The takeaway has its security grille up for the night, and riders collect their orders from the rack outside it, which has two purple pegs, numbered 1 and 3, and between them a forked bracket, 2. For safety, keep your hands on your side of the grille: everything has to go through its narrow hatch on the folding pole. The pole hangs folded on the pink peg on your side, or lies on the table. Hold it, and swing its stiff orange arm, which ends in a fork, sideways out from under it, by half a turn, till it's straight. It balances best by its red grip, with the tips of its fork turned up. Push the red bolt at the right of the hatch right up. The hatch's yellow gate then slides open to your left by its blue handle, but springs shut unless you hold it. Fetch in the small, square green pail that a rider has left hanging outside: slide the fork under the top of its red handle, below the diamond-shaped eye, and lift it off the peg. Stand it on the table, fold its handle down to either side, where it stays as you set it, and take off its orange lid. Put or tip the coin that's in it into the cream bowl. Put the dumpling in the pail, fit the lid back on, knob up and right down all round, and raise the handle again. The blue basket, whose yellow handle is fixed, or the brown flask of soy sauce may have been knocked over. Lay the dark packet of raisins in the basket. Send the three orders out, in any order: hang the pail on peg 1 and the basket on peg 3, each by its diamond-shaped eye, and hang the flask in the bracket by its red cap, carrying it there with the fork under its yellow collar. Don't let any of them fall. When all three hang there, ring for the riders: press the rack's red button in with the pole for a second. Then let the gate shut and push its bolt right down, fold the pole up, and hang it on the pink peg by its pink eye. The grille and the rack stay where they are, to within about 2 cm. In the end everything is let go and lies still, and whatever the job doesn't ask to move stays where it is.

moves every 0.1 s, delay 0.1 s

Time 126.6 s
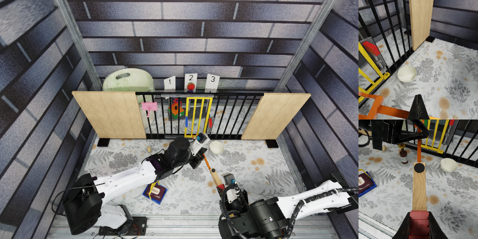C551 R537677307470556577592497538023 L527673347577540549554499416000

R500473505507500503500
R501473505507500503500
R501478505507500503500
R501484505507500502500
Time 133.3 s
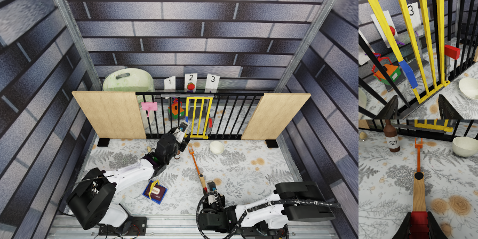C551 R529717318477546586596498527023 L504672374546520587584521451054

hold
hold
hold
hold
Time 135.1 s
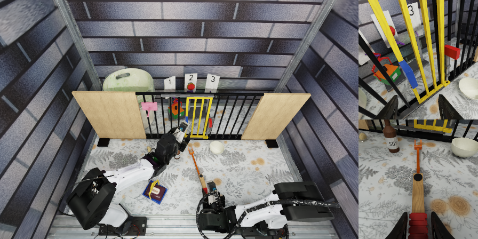C551 R529717319477545586596497527033 L504672374546520587584521451054

hold
R499504499501500501500
R499506499503500501500
R499506499503500501500
R500508499505501501500
R501507499506501502500
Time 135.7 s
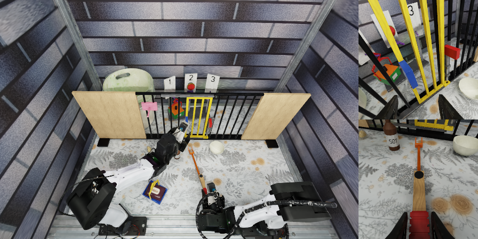C551 R529718318477545586596497527033 L504672374546520587584521451054

R501506500506501502500
R502503501505501502500
R500499501504501503500
R500498501504501502500
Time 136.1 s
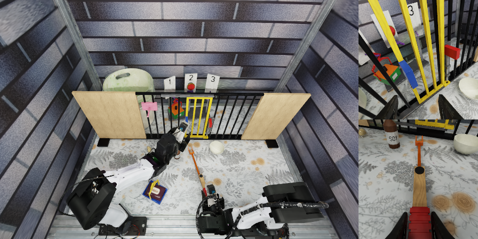C551 R529721318477543587596497528033 L504672374546520587584521451054

R502499501504501501500
R503500501503501500500
R503500501
hold
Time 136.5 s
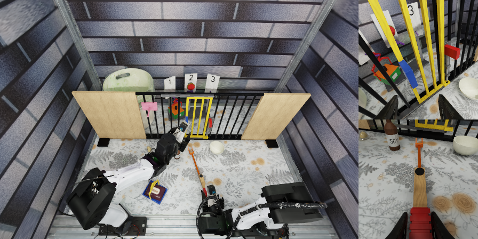C551 R529720318477541588596497527033 L504672374546520587584521451054

hold
hold
hold
hold
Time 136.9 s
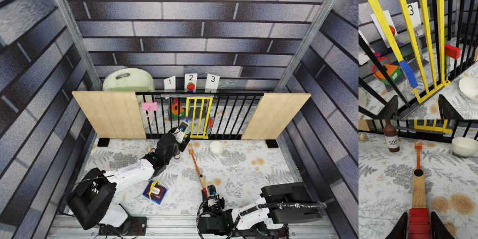C551 R529720318477540589596497527033 L504672374546520587584521451054

R500501500500500500467
R500501500500500500467
R500501500500500500478
R500501500500500500478
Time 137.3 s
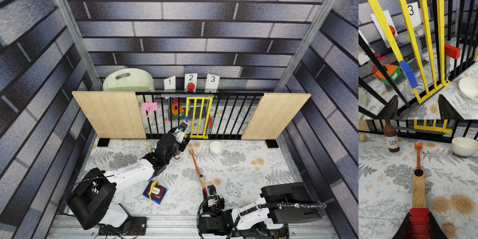C551 R529720318477539589596497526023 L504672374546520587584521451054

R500501500500500500478
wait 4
R504495498500500498490 L502501508
R509489497500501495490 L503502515501501499500
R510482493499500496490 L503504523
R506475491 L503505525500501499500
R501471485498497502490 L505501523
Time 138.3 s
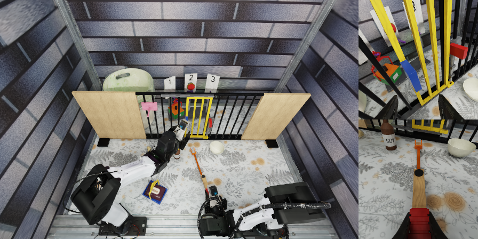C551 R532719317478541589596493527023 L504675379544522587585521451054

R498470481497494504490 L506496521
R499471478497491505490 L506495519502501499500
R499472478496490505490 L505496519
R499474481496490505490 L505497519
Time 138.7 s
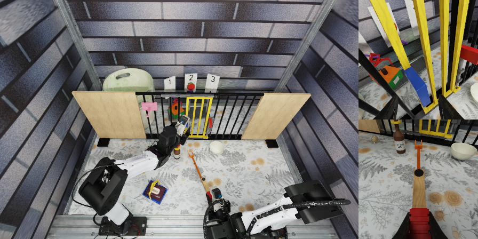C551 R531711310468542585593499536023 L505675386544522587585520452054

R500476484496490504490 L504499520
R501478488496490505490 L503500514
R503479490497490504490 L503500508
R503482493497490503490 L503500503
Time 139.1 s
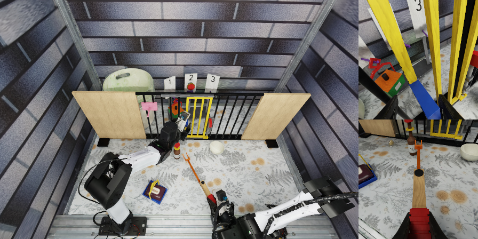C551 R531705305457543579589508544023 L505675390544522587585520452054

R501482494498491502490 L503500502
R496486497499494499490 L503500502
R492489499501497497490 L503500502
R491491500501499496490 L502500502
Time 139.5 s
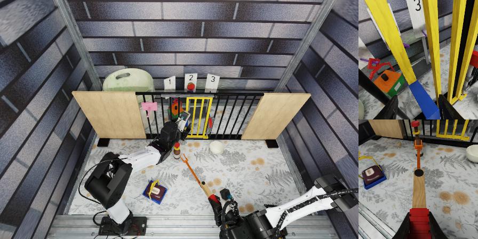C551 R532702304451544575586511550023 L506675390544522587585521451054

R488487501501500498490 L501499501
R486483502500502500490 L500498501
R485482503500503501490 L500498501
R484483503500503501490
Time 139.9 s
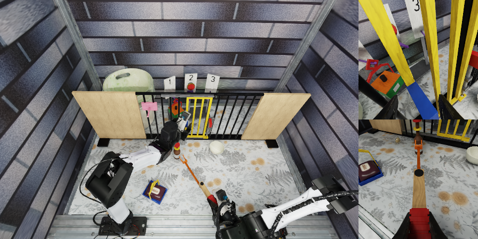C551 R530703304454546576587504550023 L506675391545521587585521451054

R488485502
R491485501
R493485500499500503490
R494485500499500503490
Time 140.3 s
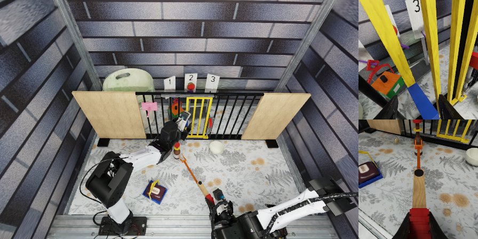C551 R528703304456547577588502548023 L506675391545521587585521451054

R494485500499500503490
R493485501500500503490
R494487501500500503490
R497491501
R499496500
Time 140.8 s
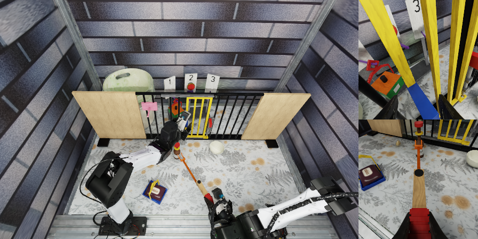C551 R527700304455546577588504548023 L506675391545521587585521451054

hold
hold
hold
R496500502500502499490 L500500499500500500479
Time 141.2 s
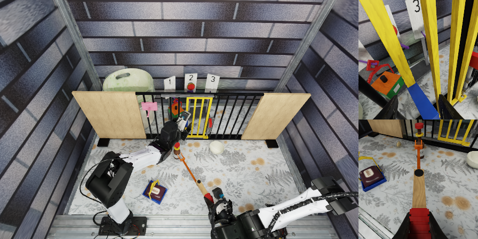C551 R527699304455546577587505548023 L506675391545521587585521451054

R492500503501503497490 L501500498500500500479
R488501504501504496490 L503500496500500500488
R488504505501504496490 L500498497501499499500
R489505506501504496490 L495498497
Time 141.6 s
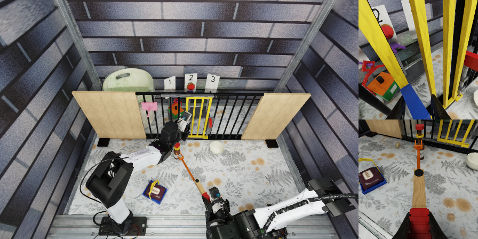C551 R524698305458546578589502546023 L507675390547521585583520449034

R489505506501504496490 L490499497
R492503503501502498490 L484499496501500500500
R495502501 L479499495
R499502500 L468499495501501500500
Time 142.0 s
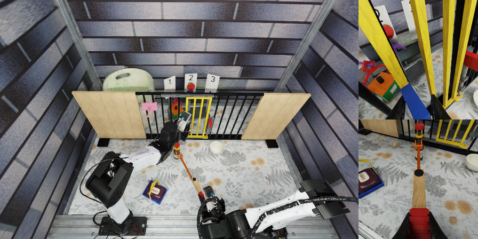C551 R521699307463547580590498543023 L506675390548520585583519448034

R499502500 L461499495
R499502500 L455499495
R499502500 L453499495500499502500
R499502500 L465499495
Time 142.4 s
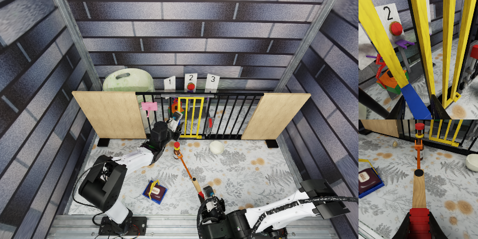C551 R521699307463547580590498543023 L495675390550520584583518447034

R500502500 L467499496501497502500
R501502501 L469499497501497502500
L467498497501496502500
R501502501 L471498497501496502500
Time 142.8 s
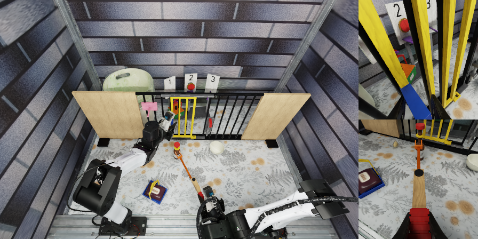C551 R520699307463547580590499543023 L489675390550521584583518447034

R502502501 L474498497501496502500
R502502501 L475498498501496501500
R503502501 L476498498501496501500
R503502501 L479498498501496501500
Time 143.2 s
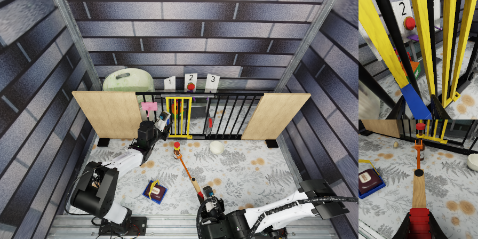C551 R520699307462547580590499543023 L484675390550521584583518447034

R502502501 L479498498502495502500
R502501501 L478498498502495502500
L477498498502495502500
L478498498502495502500
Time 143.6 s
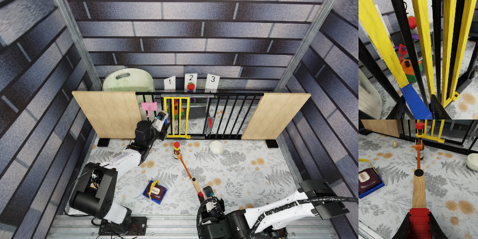C551 R520700307463547580590499543023 L482675390550521584583517446034

L481498498502495502500
L484498498502495502500
L485498498502494502500
L485498498502495502500
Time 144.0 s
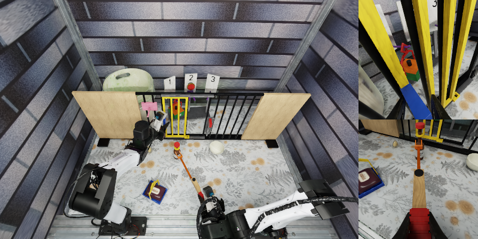C551 R521700307463547580590498543023 L480675390550521584583517446034

L485498498502495502500
L485497498502495502500
L485498498502494502500
L485498498502494502500
R499500501500501499490 L485498498502495502500
R498501503 L485498498502495502500
R498500502 L485498498502494502500
R498499501 L485498498502494502500
R493498501500502500490 L485498498502495502500
R490498503500503500490 L485498498502495502500
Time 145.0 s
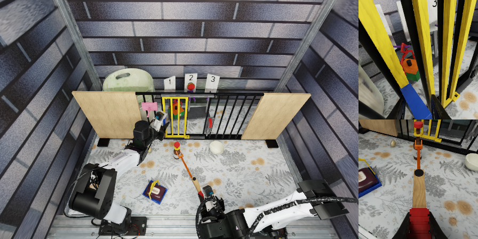C551 R521701308465547581591497542023 L480675390550521584583517446034

R487497505500504500490 L485498498502494502500
R484493506499504502490 L485498498502494502500
R487493503499503502490 L485498498502495502500
R488494503499503502490 L485498498502495502500
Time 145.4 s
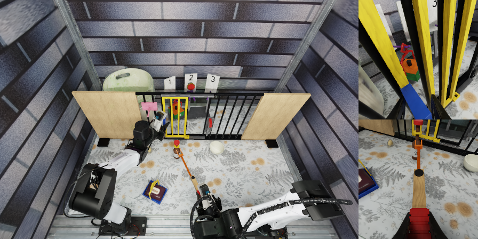C551 R519701310469547582592494538023 L480675390550521584583517446034

R488495502499502502490 L485498498502495502500
R489495503499503502490 L485498498502495502500
R488495503499503502490 L485498498502495502500
R488495503499503502490 L485498498502495502500
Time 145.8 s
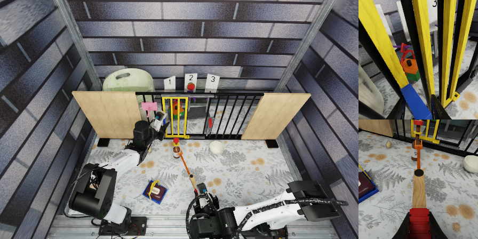C551 R517701311471547583593493536023 L480675390550521584583517446034

R488496503498502502490 L485498498502495502500
R491496502498502502490 L485498498502495502500
R493496500 L485498498502494502500
R493497498 L485498498502495502500
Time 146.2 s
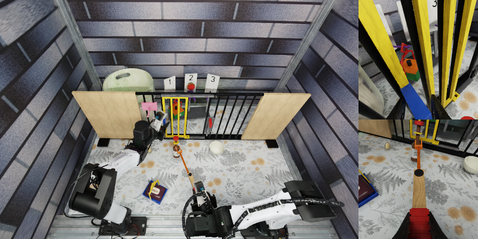C551 R515701313473547584594493534023 L480675390550521584583517446034

R494497498 L485498498502495502500
R494497498 L485498498502495502500
R494497498 L485498498502495502500
R495497498 L485498498502495502500
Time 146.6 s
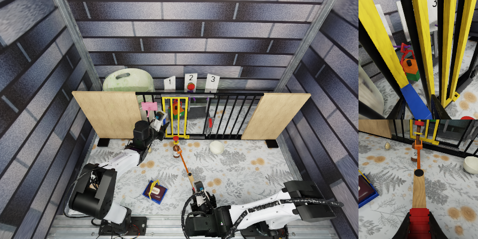C551 R515700312473547584594493534023 L480675390550521584583517446034

R496499498 L485498498502495502500
R498501498 L485498498502495502500
R499502498 L485498498502495502500
R500502499 L485498498502494502500
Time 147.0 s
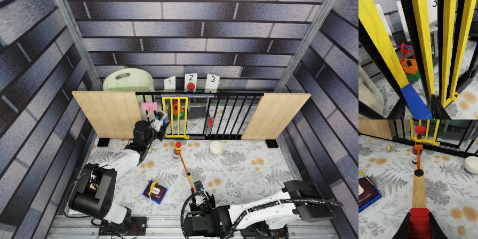C551 R514699312473547584594495533023 L480675390550521584583517446034

L485498498502494502500
L485498498502494502500
L485498498502495502500
L485498498502495502500
L485498498502494502500
L485498498502494502500
L485497498502495502500
L485498498502495502500
L485498498502495502500
L485498498502494502500
L485498498502494502500
L485498498502495502500
R500499499500499500490 L485497498502495502500
R499497499500499501490 L485498498502494502500
R499495499 L485498498502495502500
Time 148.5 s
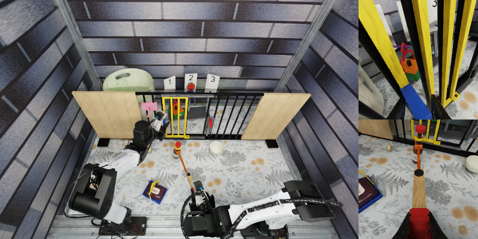C551 R513700312472548583594496533023 L480675390550521584583517446034

R498493499500500503490 L485498498502495502500
R499489500500500504490 L485498498502495502500
R499485500500500506490 L485498498502494502500
R500481500500500507490 L485498498502494502500
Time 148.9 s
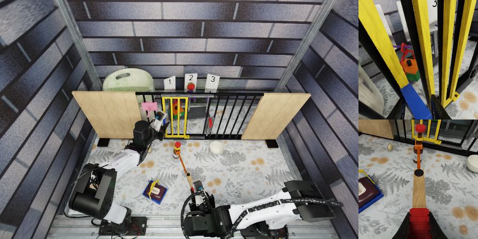C551 R513699312471549583594497534023 L480675390550521584583517446034

R500479501501501508490 L485498498502494502500
R501479502502501508490 L485498498502494502500
R500480502503502507490 L485498498502495502500
R500482502503502506490 L485498498502495502500
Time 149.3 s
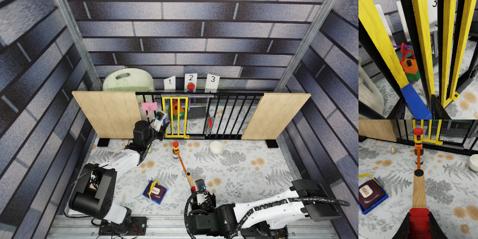C551 R513696311468549581594503535023 L480675390550521584583517446034

R500484503503502506490 L485498498502495502500
R499484503503502506490 L485498498502495502500
R499485503503502506490 L485498498502494502500
R499485503504502505490 L485498498502494502500
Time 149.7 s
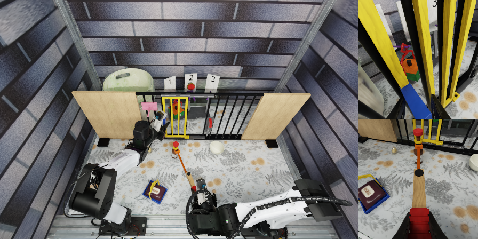C551 R513695311468550581594504535023 L480675390550521584583517446034

R499486503504502505490 L485498498502494502500
R499486503504502505490 L485498498502495502500
R499487503504502505490 L485498498502495502500
R499488503504502504490 L485498498502495502500
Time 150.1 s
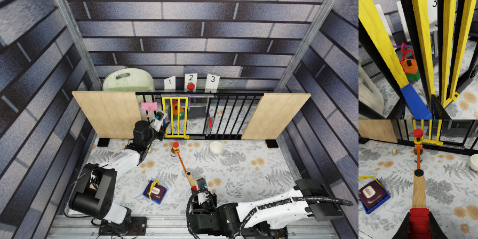C551 R513695311467549580593505535023 L480675390550521584583517446034

R499490503504502503490 L485497498502495502500
R498493502503502503490 L485498498502494502500
R498494501502501502490 L485498498502494502500
R498496500 L485498498502494502500
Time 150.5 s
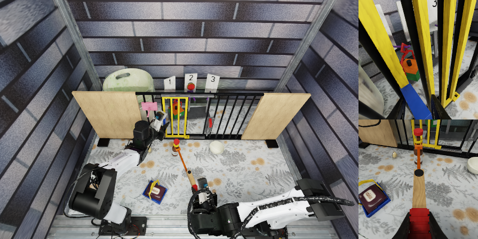C551 R514693312467546582594506534023 L480675390550521584583517446034

R498497500 L485498498502494502500
R498499500 L485498498502495502500
L485498498502495502500
L485498498502495502500
